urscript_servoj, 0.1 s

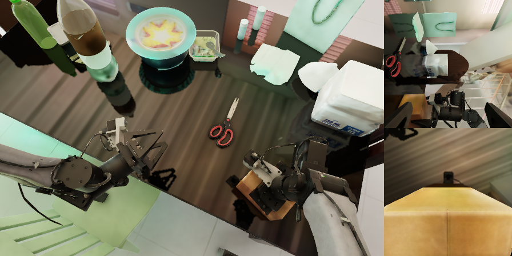R joints 7 79 46 -49 -11 -60, 234 -241 63, 10 22 -97, 93 -38 1, 83. L joints -75 71 11 62 -46 -89, 198 54 197, 88 -48 3, -3 0 100, 92. Camera 54 -98 712, 37 17 -92, 42 -91 0
servoj([0.1281, 1.3734, 0.8098, -0.8604, -0.1942, -1.0455]) # right
rq_move(24) # right
servoj([-1.3148, 1.2337, 0.1903, 1.0804, -0.8116, -1.5448]) # left
rq_move(0) # left

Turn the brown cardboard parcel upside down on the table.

servoj([0.1276, 1.3791, 0.8106, -0.8729, -0.2057, -1.0326]) # right
rq_move(55) # right
